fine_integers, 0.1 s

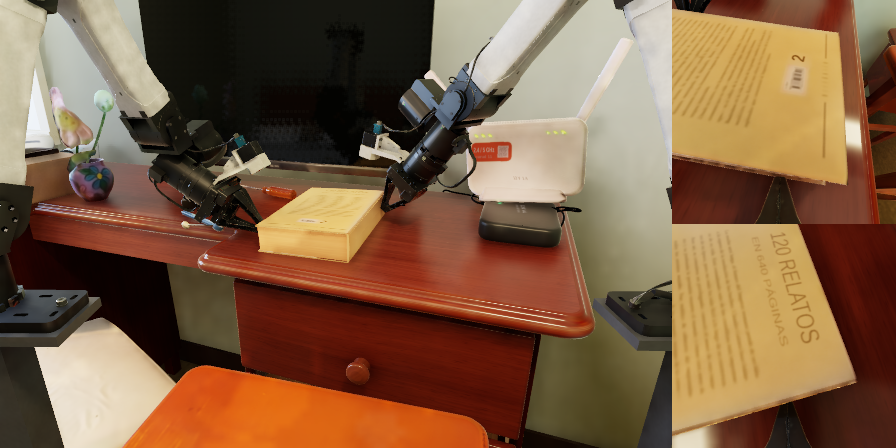R 355 -79 34, 33 51 -79, 85 -53 1, 0. L 261 143 28, -13 -81 -57, -99 14 4, 0. Camera -410 -9 273, 94 3 -34, 3 -100 -1
35510,-7857,3432,-23743,-13160,-8217,0,26144,14301,2810,15155,-17038,7569,0

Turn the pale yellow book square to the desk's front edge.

34920,-8582,3661,-23060,-13553,-8184,0,27023,14984,3488,15225,-17082,7753,0
